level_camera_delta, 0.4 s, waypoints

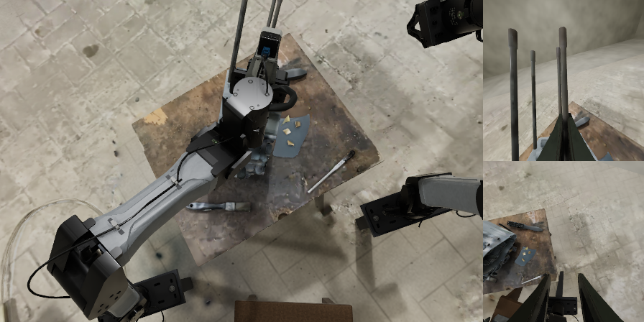R 265 530 383, -17 87 46, 95 1 33, 40. L -6 562 366, 20 18 96, 96 14 -23, 7. Camera 843, -9 96 27, 100 10 0

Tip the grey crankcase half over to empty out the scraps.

R500500500500500500499 L448511514492501491493
